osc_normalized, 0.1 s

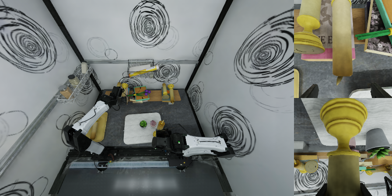R 129 -136 213, 73 19 -66, -19 98 7, 41. L 379 182 251, 63 2 -78, 3 -100 -1, 73. Camera -110 -40 885, 63 -1 -78, -1 -100 0

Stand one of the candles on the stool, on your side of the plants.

[-0.001, 0.002, -0.001, -0.004, -0.003, -0.004, 0.46, 0.000, 0.000, 0.000, 0.000, 0.000, 0.000, -0.60]
